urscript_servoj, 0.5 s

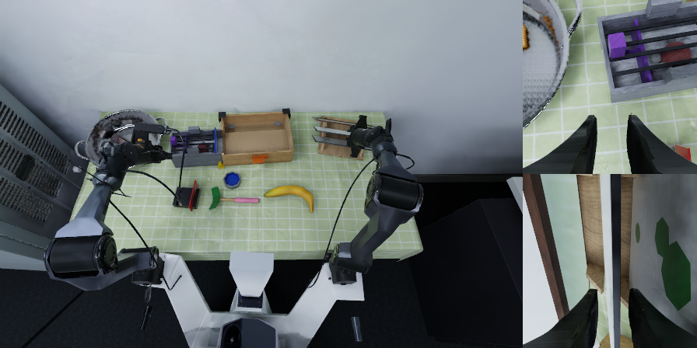R joints -16 100 -63 33 24 55, 439 -372 125, 63 5 -78, -77 15 -61, 19. L joints 4 73 -49 -14 38 18, 327 288 183, 56 -7 -83, -12 -99 0, 20. Camera -142 -29 938, 46 -2 -89, 0 -100 2
servoj([-0.2768, 1.7406, -1.0976, 0.5803, 0.4213, 0.9681]) # right
rq_move(206) # right
servoj([0.0762, 1.2688, -0.8633, -0.2359, 0.6566, 0.3221]) # left
rq_move(204) # left

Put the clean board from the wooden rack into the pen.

servoj([-0.2750, 1.7409, -1.1071, 0.5892, 0.4098, 0.9550]) # right
rq_move(204) # right
